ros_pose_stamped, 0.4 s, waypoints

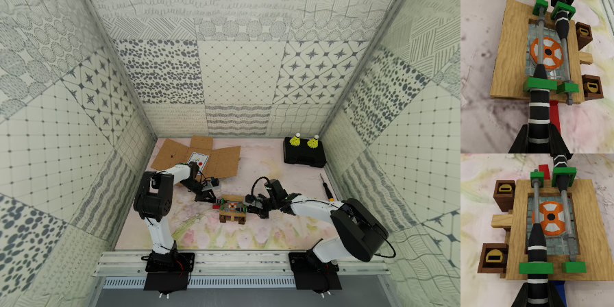R 213 -45 48, 5 73 -68, 100 -7 0, 18. L 263 135 51, -28 -71 -65, -95 9 31, 19. Camera -94 53 859, 63 0 -77, 0 -100 0
right_pose: {position: {x: 0.2127, y: -0.0454, z: 0.0480}, orientation: {x: -0.669, y: -0.625, z: -0.291, w: 0.275}}
right_gripper: {position: 0.0176}
left_pose: {position: {x: 0.2627, y: 0.1348, z: 0.0513}, orientation: {x: 0.657, y: -0.626, z: 0.160, w: 0.389}}
left_gripper: {position: 0.0187}

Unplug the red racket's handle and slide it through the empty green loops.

right_pose: {position: {x: 0.2023, y: -0.0618, z: 0.0249}, orientation: {x: -0.691, y: -0.627, z: -0.252, w: 0.259}}
right_gripper: {position: 0.0018}
left_pose: {position: {x: 0.2635, y: 0.1163, z: 0.0514}, orientation: {x: 0.653, y: -0.629, z: 0.165, w: 0.388}}
left_gripper: {position: 0.0066}
